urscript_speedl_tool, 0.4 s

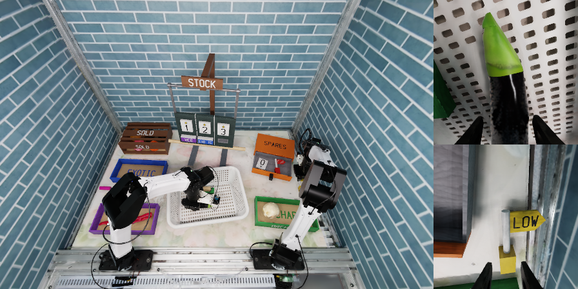R 439 833 474, 14 99 -1, 99 -14 -5, 31. L -96 861 355, 1 100 1, -14 1 -99, 55. Camera 893, 0 76 64, 100 -1 0

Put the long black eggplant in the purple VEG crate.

speedl(in_tool([0.000, 0.000, 0.000, 0.00, 0.00, 0.00]), a=5) # right
rq_move(171) # right
speedl(in_tool([0.001, 0.000, 0.006, 0.00, 0.00, 0.00]), a=5) # left
rq_move(104) # left
